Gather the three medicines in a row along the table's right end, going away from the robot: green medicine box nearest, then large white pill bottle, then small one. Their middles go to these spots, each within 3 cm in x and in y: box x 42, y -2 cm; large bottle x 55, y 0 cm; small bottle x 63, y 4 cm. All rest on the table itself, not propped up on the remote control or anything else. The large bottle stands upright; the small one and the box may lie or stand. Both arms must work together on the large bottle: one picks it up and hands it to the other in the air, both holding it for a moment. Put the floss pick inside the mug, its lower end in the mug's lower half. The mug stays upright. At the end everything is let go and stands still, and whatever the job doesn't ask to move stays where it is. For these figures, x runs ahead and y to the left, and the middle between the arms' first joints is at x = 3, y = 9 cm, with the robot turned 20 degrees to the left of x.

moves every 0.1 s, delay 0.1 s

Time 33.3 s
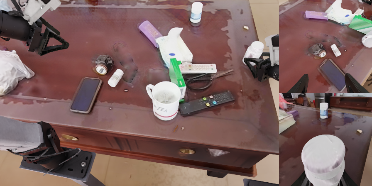C555 R590639382455525586589500546045 L440591362557571541559500419063

R503502499
R503502499
R503501499
R502502499
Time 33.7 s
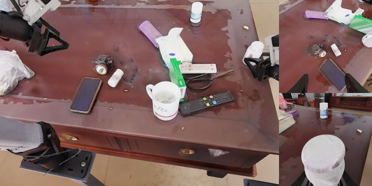C555 R590639382455525586589500546045 L440591362557571541559500419063

R502502499
R501502498
R501501498
R501502498
R501502498499501501532
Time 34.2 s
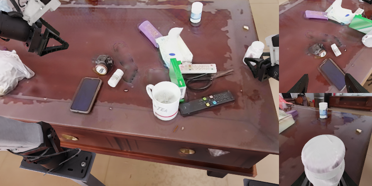C555 R590639382456526586589501546045 L440591362557571541559500419063

R501502498499501501532
R500502498499500501520
R499502498
R499501498
